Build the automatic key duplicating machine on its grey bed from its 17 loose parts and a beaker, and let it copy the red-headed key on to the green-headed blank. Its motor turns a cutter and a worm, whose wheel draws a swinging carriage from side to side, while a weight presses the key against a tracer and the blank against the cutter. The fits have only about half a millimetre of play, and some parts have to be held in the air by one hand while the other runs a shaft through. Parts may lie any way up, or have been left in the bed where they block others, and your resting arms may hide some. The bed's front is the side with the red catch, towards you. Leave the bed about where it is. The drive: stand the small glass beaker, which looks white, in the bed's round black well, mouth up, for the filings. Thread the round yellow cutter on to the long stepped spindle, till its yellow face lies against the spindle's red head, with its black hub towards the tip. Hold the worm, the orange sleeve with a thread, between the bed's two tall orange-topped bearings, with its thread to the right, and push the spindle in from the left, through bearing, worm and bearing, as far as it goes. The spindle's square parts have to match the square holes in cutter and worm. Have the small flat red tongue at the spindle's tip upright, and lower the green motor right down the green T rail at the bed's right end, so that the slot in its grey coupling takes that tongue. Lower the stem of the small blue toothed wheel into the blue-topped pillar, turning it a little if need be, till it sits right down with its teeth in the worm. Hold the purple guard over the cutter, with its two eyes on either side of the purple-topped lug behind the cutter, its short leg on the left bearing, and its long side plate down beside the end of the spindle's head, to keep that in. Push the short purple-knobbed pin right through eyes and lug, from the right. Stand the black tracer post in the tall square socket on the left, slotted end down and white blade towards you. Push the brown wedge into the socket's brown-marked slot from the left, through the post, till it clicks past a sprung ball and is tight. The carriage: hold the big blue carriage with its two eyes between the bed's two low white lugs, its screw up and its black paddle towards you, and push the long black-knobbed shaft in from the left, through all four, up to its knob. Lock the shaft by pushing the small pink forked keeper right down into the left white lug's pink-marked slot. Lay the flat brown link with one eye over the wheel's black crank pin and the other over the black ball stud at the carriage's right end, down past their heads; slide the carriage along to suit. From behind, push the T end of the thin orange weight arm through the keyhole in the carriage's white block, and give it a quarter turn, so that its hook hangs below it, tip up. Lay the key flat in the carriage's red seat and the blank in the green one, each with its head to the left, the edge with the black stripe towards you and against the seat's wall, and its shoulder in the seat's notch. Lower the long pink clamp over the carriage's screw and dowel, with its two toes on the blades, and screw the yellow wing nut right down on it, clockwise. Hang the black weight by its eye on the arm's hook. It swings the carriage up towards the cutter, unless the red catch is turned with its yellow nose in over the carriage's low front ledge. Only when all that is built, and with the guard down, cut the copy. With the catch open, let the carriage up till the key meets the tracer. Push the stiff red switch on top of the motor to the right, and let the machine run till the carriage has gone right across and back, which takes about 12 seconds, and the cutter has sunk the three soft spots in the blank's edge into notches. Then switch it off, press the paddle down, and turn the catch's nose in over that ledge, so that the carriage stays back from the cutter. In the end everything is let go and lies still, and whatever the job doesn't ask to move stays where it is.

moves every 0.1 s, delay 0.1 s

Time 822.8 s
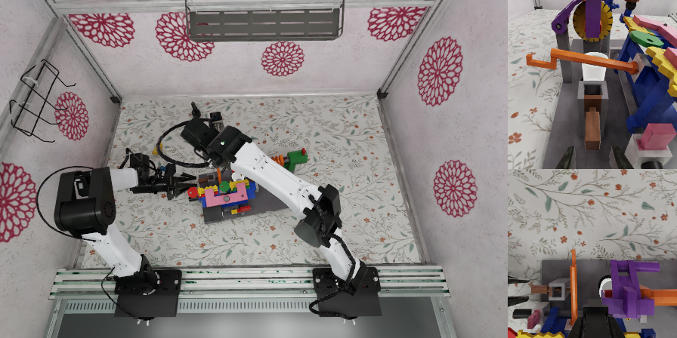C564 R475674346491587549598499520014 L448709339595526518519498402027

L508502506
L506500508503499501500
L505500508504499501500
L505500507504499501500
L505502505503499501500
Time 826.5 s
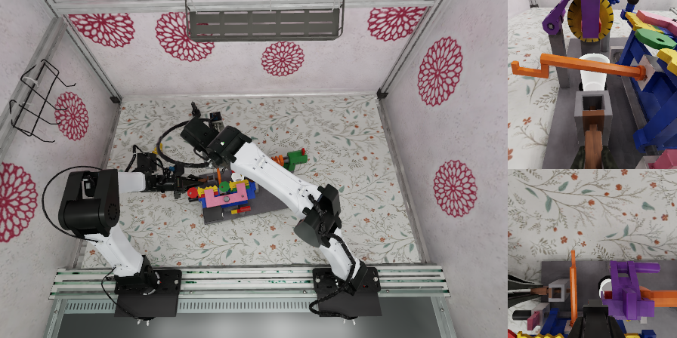C564 R475674346491587549598499520014 L453711339594528517518500402011

L492500499499498498490
L492500499499498497490
L492500499499498497490
L492500499499498497490
L492500499499498497490
L492500499499498497490
L492500499499498497490
L492500499499498497490
L492500499499498497490
L492500499499498497490
L492500499499498497490
L495500501499498498490
L498500503
L499501501
L499501499500499498490
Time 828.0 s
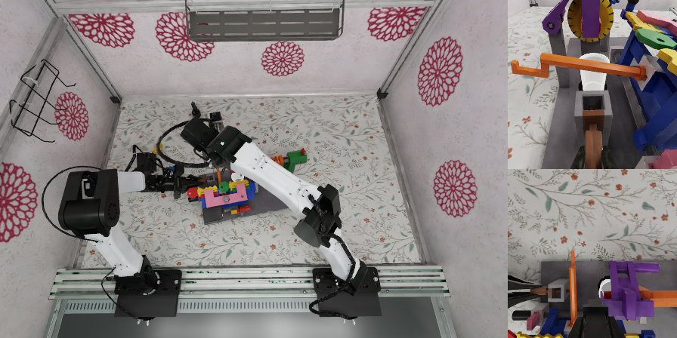C564 R475674346491587549598499520014 L453711339594528517518500402011

L497500498
L494500498
L492500499
L491500500
L491500500
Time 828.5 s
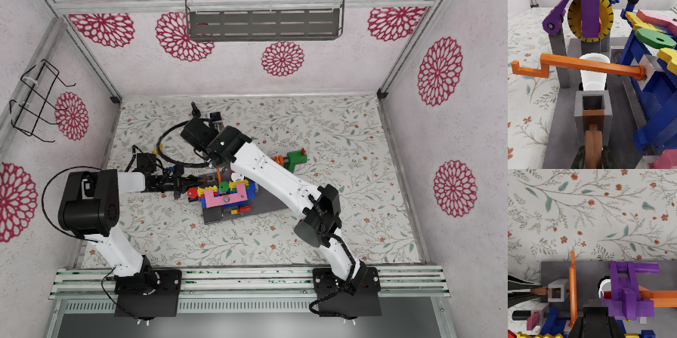C564 R475674346491587549598499520014 L453711339594528517518501402011

L491500500
L492500500500498497490
L492500500500498497490
L492500500500498497490
L492500500499498497490
L493500500499498497490
L493500500500498497490
L493500500500498497490
L493500500500498497490
L493500500499498497490
L493500500499498497490
L493500500499498497490
L495500502500498497490
L498500504500498497490
L500501503
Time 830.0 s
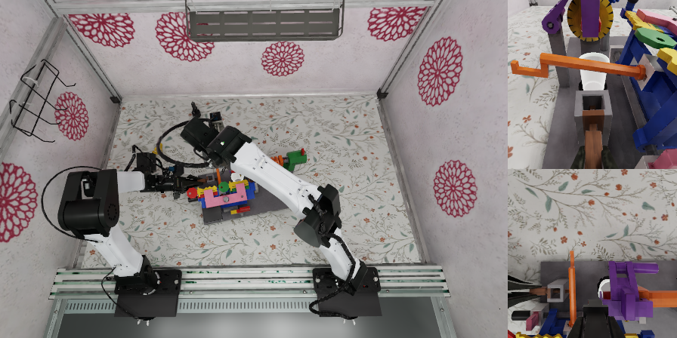C564 R475674346491587549598499520014 L453711339594529517518500402011

L501501501500499498490
L499501499
L497501497499500499490
L496500498
L495498499
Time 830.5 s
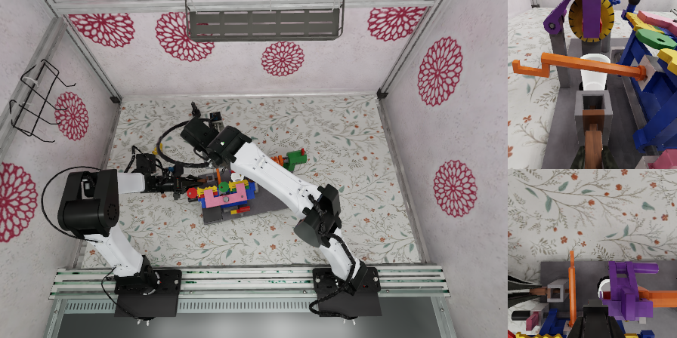C564 R475674346491587549598499520014 L452711339594528518518500402011

L493499500499499498490
L492500500
L494500501
L497500501
L498500502
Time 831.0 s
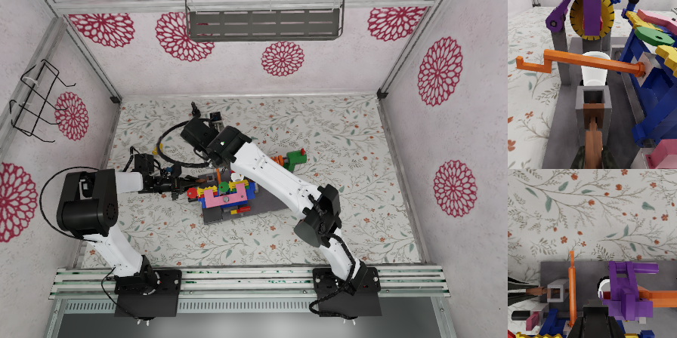C564 R475674346491587549598499520014 L451711339594528518519500402011

L498500502
L498500502
L499500502
L499500502
L499500502
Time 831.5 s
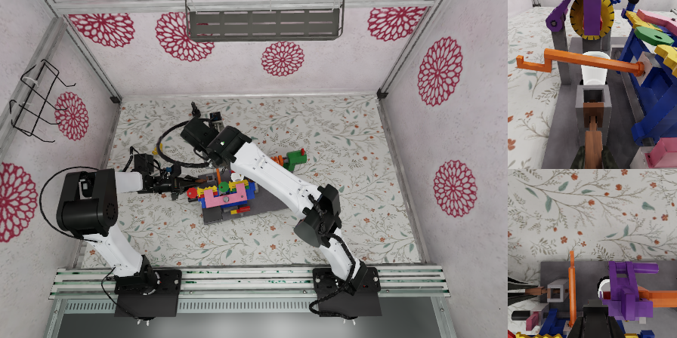C564 R475674346491587549598499520014 L451711339594528518519499402011

L499499502
L499499502
L499499502
L499499502
L499499502
L494500496
L489500492500501500490
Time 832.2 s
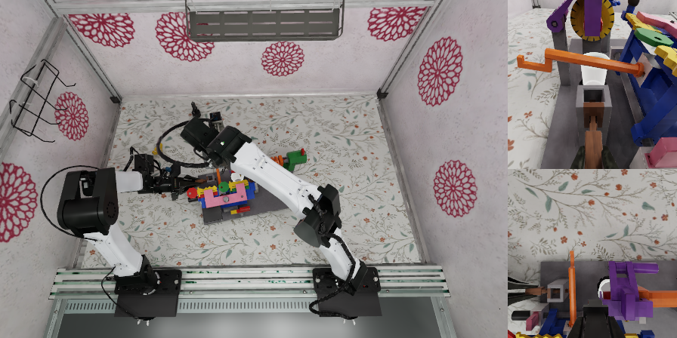C564 R475674346491587549598499520014 L451711339595527518519499402011

L490500491
L490501491
L491500492
L492501492
L493501493
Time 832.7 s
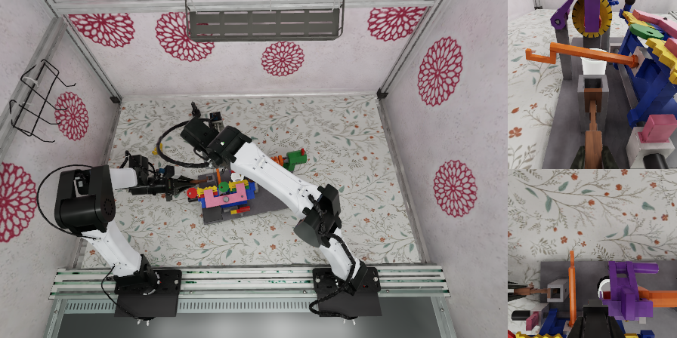C564 R475674346491587549598499520014 L446710338595526518519499402011

L494501495
L494501497499500501490
L494501498
L493501500
L497502498
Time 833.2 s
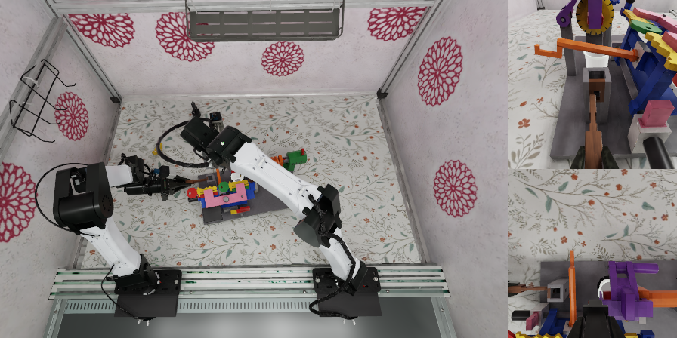C564 R475674346491587549598499520014 L442710339594526520520502402011

L504505491496502500490
L508506487494502500490
L508505487494502500490
L508505487493502499490
L508505486493502499490
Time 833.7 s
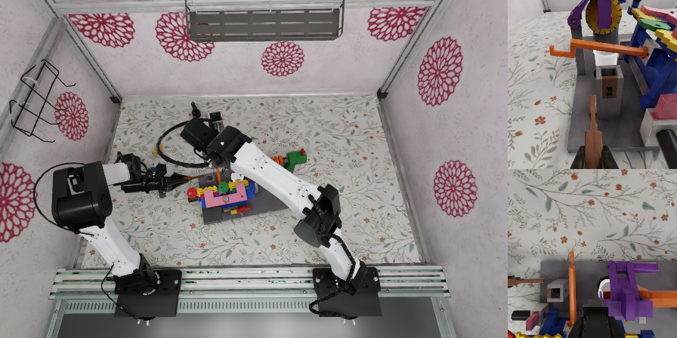C564 R475674346491587549598499520014 L440710341594526522521506402011

L506505488494502500490
L504504491495501500490
L503502495
L503502497
L502501499
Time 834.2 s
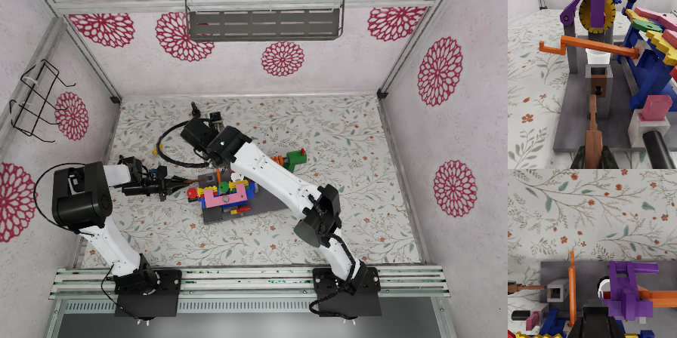C564 R475674346491587549598499520014 L441710338595526520521500402011

hold
hold
hold
hold
hold
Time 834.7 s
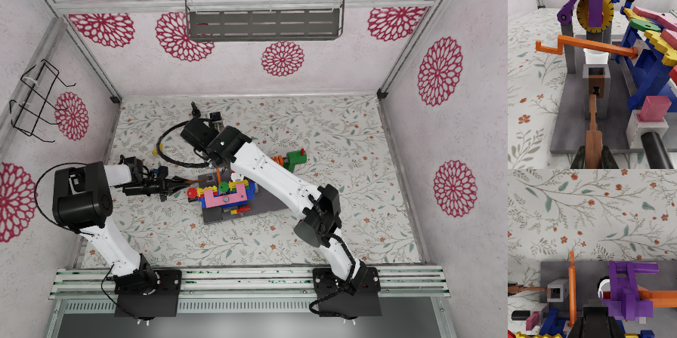C564 R475674346491587549598499520014 L441711338595526519520500402011

hold
hold
hold
R504496497499500498490
R508493495497501496490
R496490497499501499490
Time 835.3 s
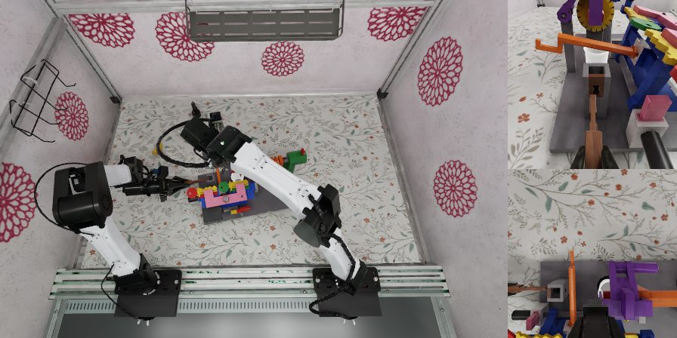C564 R475673346491587549598499520014 L441711338594527519520499402011

R484491499501502502490
R474507497501502502490
R470521493500501501490
R472529492500501500490
R476530494
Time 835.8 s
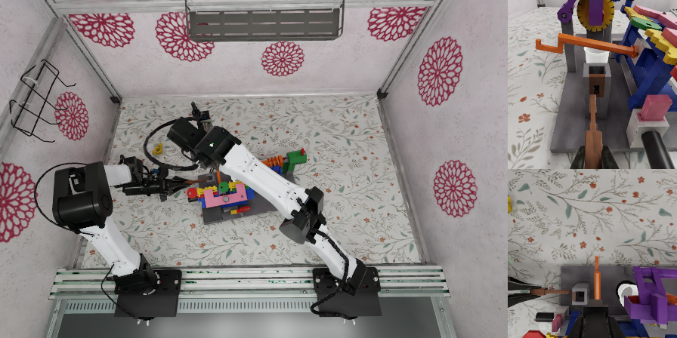C564 R465673345487586550598503521014 L441711338594527519520500402011

R480526499502502502490
R484524501502502502490
R488521502502502502490
R494516502502502501490
R500514501501502499490
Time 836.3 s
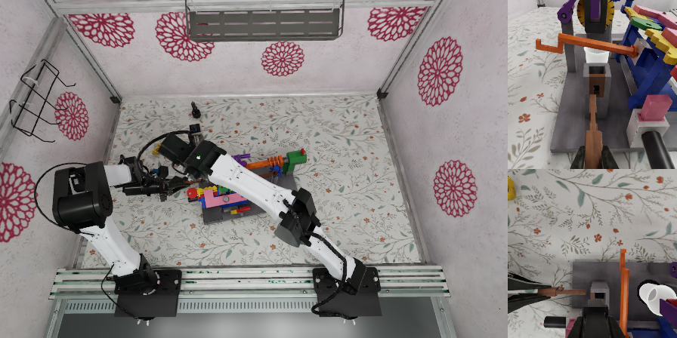C564 R458683343486586549598503522014 L441711338594527519520500402011

R504510501
R505506501501502499490
R506504500
R506500500501502500490
R506498499
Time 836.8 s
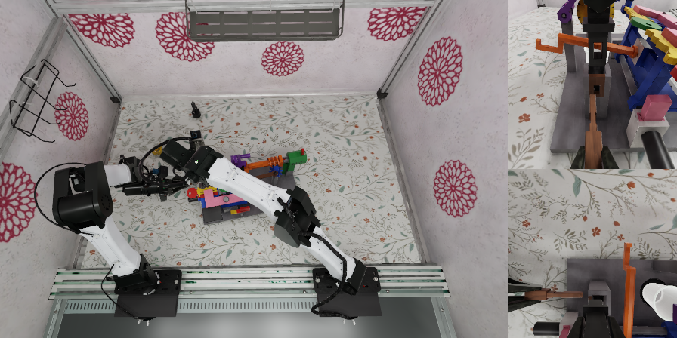C564 R458691342489587548598500522014 L441711338594527519520500402011

R505493500502502501490
R505490500
R505489500
R505489500
R505489499
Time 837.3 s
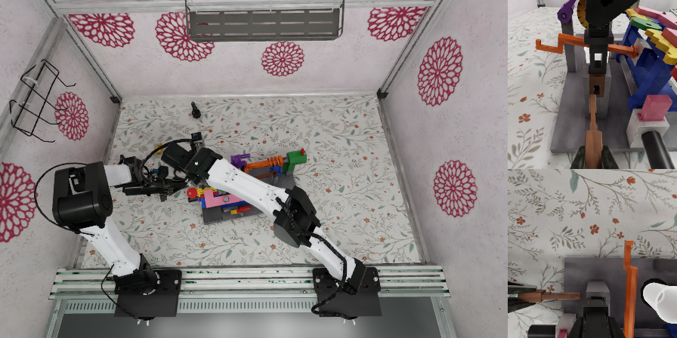C564 R459693342490587548598500521014 L441711338594527519520500402011

R505489499
R505489499
R504489500
R502491500
R501495500
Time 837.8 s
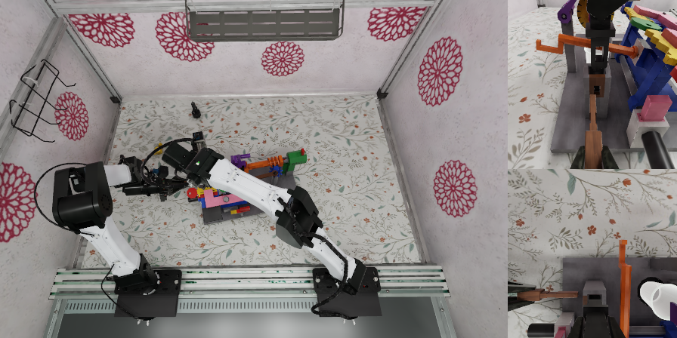C564 R460691342490587549598500520014 L441711338594527519520500402011

hold
R501502500
R500503500
R500502500
R500502500
R500502500
R500502500
R500502500
R500502500
R500502500
R500505500
R499508501
R499511501
R498510502500499500490
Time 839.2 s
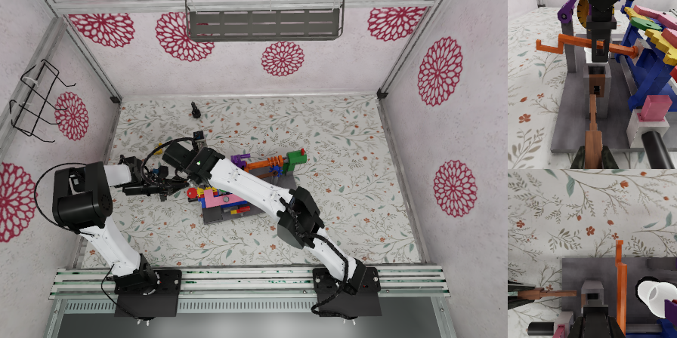C564 R460690342490587549598500520014 L441711338594527519520500402011

R497507502
R496503502
R497502502
R497502502
R497503502
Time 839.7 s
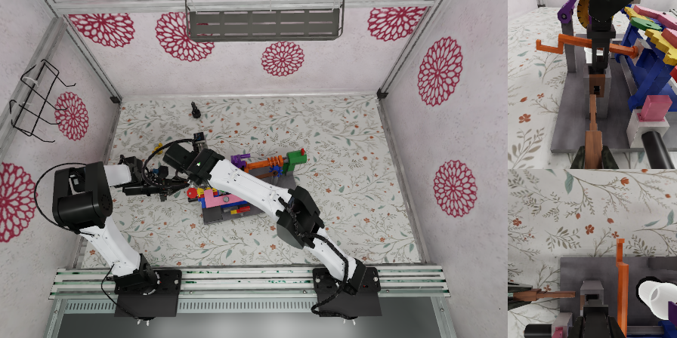C564 R460692342491587549598500520014 L441711338594527519520500402011

R498503502
R498503501
R499502501
hold
hold
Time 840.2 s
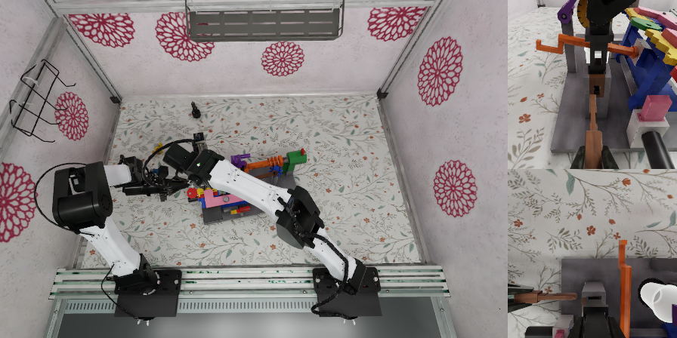C564 R460692342490586549598500520014 L441711338594527519520500402011

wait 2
R499501500
R499502501
R499503501
R499505500
R499506500
R499507500
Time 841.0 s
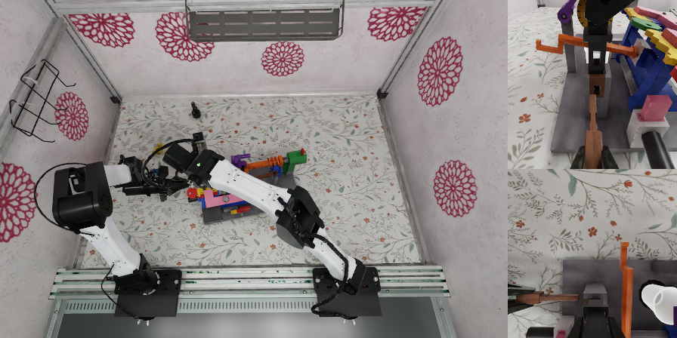C564 R459692342489586550598500521014 L441711338594527519520500402011

R500507499
R500508498
R501508498
R501507499
R500502499
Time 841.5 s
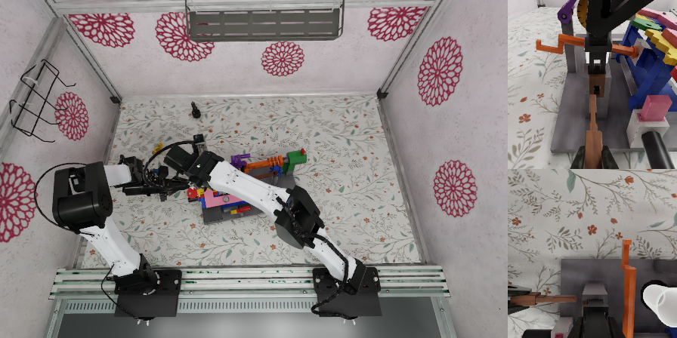C564 R460695342490586549598500521014 L441711338594527519520500402011

hold
hold
hold
R499503500501500501490
R498506501
R498508501
